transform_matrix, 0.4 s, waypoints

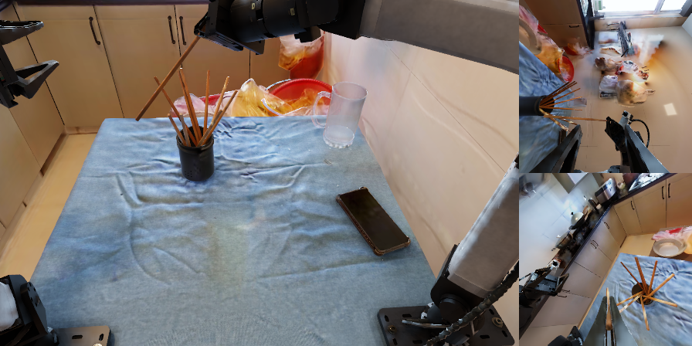R 341 62 349, 60 71 -38, 49 -69 -53, 5. L 312 294 333, 80 -60 1, -2 -1 100, 56. Camera -195 26 544, 73 -9 -68, -8 -100 4
right matrix: 0.635 0.490 0.597 0.341 -0.131 -0.693 0.708 0.062 0.761 -0.528 -0.376 0.349; gripper: 0.005
left matrix: 0.604 -0.018 0.797 0.312 0.797 -0.005 -0.604 0.294 0.015 1.000 0.011 0.333; gripper: 0.056

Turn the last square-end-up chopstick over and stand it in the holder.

right matrix: 0.521 0.590 0.617 0.337 0.186 -0.784 0.592 0.077 0.833 -0.193 -0.518 0.346; gripper: 0.000
left matrix: 0.615 0.018 0.788 0.310 0.788 0.011 -0.615 0.293 -0.020 1.000 -0.008 0.319
